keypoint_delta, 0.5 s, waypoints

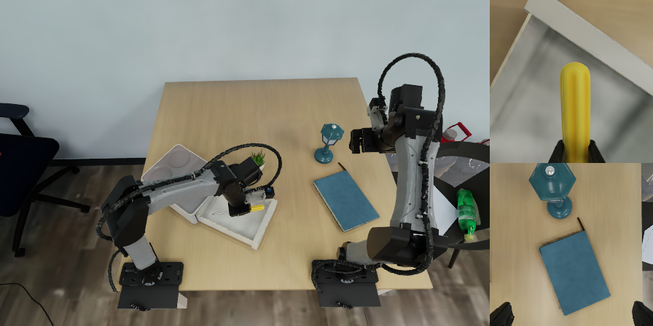R 339 627 479, 0 89 46, 100 0 1, 93. L -23 834 379, 23 97 4, 14 1 -99, 18. Camera 930, -2 83 56, 100 3 0

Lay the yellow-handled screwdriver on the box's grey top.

L450442519497500522498501484
